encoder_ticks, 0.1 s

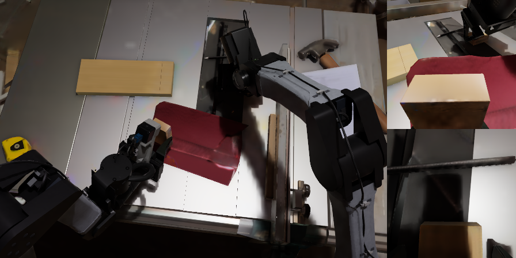R joints 24 131 94 -27 13 22, 501 -129 20, 49 -2 -87, -3 -100 1, 75. L joints -40 110 21 73 -9 -2, 323 68 65, 82 -50 -28, -52 -85 -1, 43. Camera -1 -2 849, 40 -1 -92, -1 -100 0
2322,3535,3120,1742,2195,2303,75,1587,3296,2282,2873,1947,2022,43

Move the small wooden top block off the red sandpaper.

2320,3517,3144,1708,2171,2269,76,1587,3309,2262,2909,1965,2024,39
